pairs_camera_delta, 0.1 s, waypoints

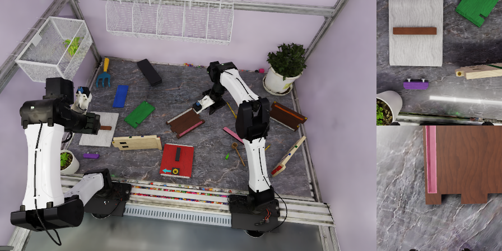R 99 -74 983, -22 58 78, -57 -73 38, 32. L -352 1 721, -6 14 99, 100 9 5, 61. Camera 888, 2 -50 -87

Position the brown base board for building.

R: position x=-5 y=+5 z=-3 rotation rx=-1.8 ry=-0.6 rz=+0.4 grip=-1 | L: position x=+1 y=+0 z=-1 rotation rx=+0.2 ry=-0.1 rz=+0.2 grip=-1
